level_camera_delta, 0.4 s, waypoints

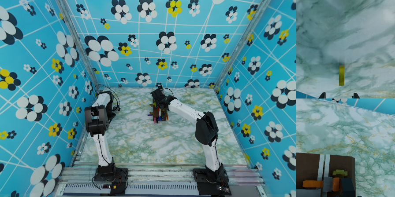R 108 722 591, 14 67 73, 97 -23 2, 18. L -320 827 466, -21 94 -27, 80 0 -60, 29. Camera 883, -1 77 64, 100 1 0

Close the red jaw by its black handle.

R503509495497503481499 L500500501501500499499
